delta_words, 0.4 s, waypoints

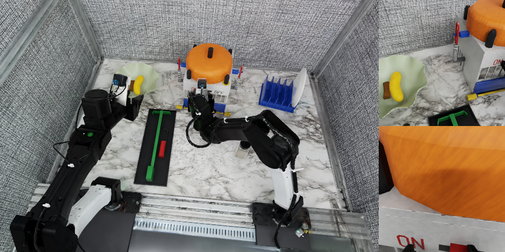R 56 725 602, 2 19 98, 100 -1 -2, 43. L -183 610 487, 36 33 87, 92 0 -38, 49. Camera 871, 1 86 51, 100 -1 0

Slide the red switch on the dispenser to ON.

R left 10 down 11 tipnear 1 ccw 1 open 1 L left 11 down 11 near 14 tipnear 1 cw 3 tipleft 1 open 1
